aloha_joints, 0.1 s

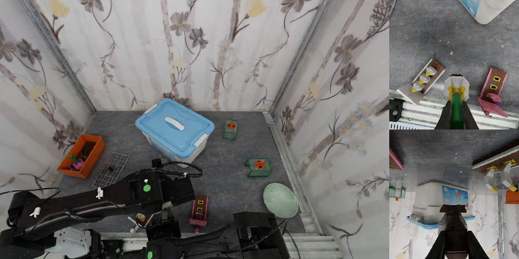R joints 96 106 73 -56 58 -94, 107 41 136, 84 10 -54, -14 99 -3, 28. L joints -74 91 85 -79 -23 -82, 149 43 194, 40 5 -92, 17 -99 2, 14. Camera -57 -60 803, 63 -1 -77, 0 -100 1
[-1.292, 1.591, 1.486, -1.382, -0.401, -1.429, 0.15, 1.671, 1.844, 1.276, -0.974, 1.004, -1.640, 0.30]

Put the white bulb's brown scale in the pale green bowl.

[-1.291, 1.586, 1.467, -1.378, -0.427, -1.435, 0.00, 1.684, 1.826, 1.300, -1.012, 1.000, -1.615, 0.26]
